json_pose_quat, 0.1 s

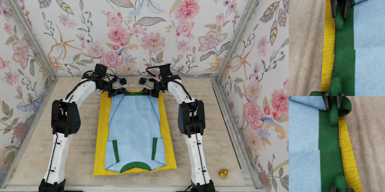R 550 -63 99, 23 74 -63, 96 -9 25, 12. L 547 59 102, 22 -75 -63, -97 -8 -24, 11. Camera -133 -64 877, 64 0 -77, 0 -100 0
{"right": {"position": [0.550, -0.063, 0.099], "rotation": [0.195, -0.629, -0.647, -0.384], "gripper": 0.012}, "left": {"position": [0.547, 0.059, 0.102], "rotation": [0.200, 0.629, -0.647, 0.381], "gripper": 0.011}}

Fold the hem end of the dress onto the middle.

{"right": {"position": [0.550, -0.063, 0.100], "rotation": [0.196, -0.631, -0.647, -0.381], "gripper": 0.008}, "left": {"position": [0.547, 0.060, 0.097], "rotation": [0.200, 0.631, -0.648, 0.376], "gripper": 0.008}}
